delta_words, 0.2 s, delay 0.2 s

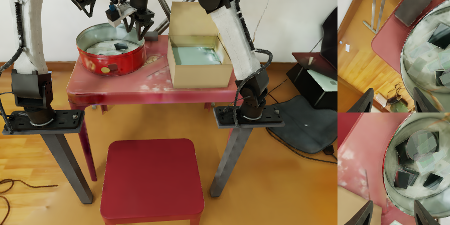R -106 370 744, -20 98 -4, -70 -11 70, 58. L -315 359 893, 1 97 22, 71 15 -69, 57. Camera 516, 3 72 69, 100 -4 0

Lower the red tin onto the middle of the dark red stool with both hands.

R left 4 down 20 near 19 tipnear 6 cw 2 tipright 4 open 1 L right 12 down 27 near 11 tipnear 6 ccw 2 tipright 6 open 1
